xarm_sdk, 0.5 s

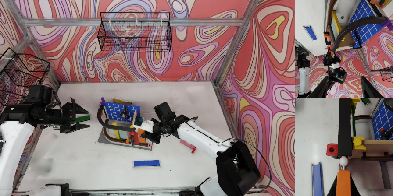R 255 -42 138, 12 68 -72, 99 -17 0, 11. L 249 188 293, 32 -67 -67, 94 17 28, 51. Camera -120 -59 872, 64 -1 -77, -1 -100 0
right.set_servo_cartesian([255.1, -41.9, 138.4, -179.9, -44.0, 80.0])
right.set_gripper_position(104)
left.set_servo_cartesian([248.9, 188.0, 292.9, 157.1, 43.1, 84.0])
left.set_gripper_position(510)

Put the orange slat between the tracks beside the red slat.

right.set_servo_cartesian([257.5, -41.4, 118.9, -181.0, -44.8, 80.9])
right.set_gripper_position(90)
left.set_servo_cartesian([248.7, 188.0, 292.7, 157.2, 43.1, 84.2])
left.set_gripper_position(502)
